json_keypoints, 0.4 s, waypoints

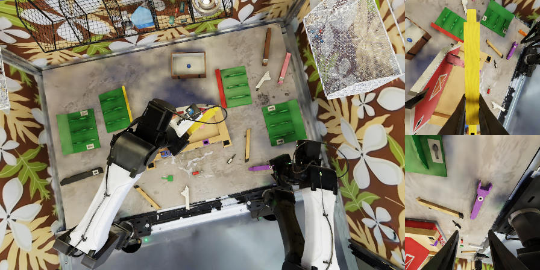R 127 -315 99, 6 21 -98, -99 -13 -9, 48. L 316 -34 233, 8 -50 -86, -89 -43 16, 20. Camera 248 -70 867, 8 -2 -100, -21 -98 0
{"right": {"points": [120.4, -339.9, 215.9, 161.0, -311.0, 101.5, 93.9, -319.5, 95.7]}, "left": {"points": [305.9, 25.7, 336.8, 298.3, -42.7, 236.6, 333.5, -25.6, 230.1]}}

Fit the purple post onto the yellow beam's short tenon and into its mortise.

{"right": {"points": [121.7, -338.2, 189.3, 157.9, -310.8, 73.1, 90.1, -303.8, 73.6]}, "left": {"points": [305.5, 26.6, 336.6, 307.3, -37.6, 234.7, 325.1, -29.1, 231.6]}}
